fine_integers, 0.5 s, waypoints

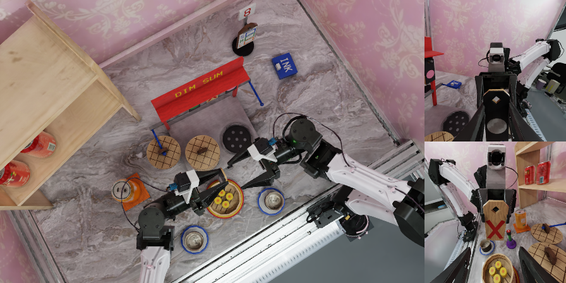R 222 -60 243, 5 100 -6, 97 -6 -25, 69. L 235 -10 277, -5 -100 7, -96 6 26, 33. Camera 186 39 1144, 15 -9 -98, -51 -86 0
22235,-5981,24277,-13943,-10322,-10348,6938,23508,-1044,27658,12352,-9951,10048,3294

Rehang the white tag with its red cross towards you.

22610,-3493,24728,-13942,-10359,-10496,6812,23512,-1045,27651,12355,-9952,10052,2137
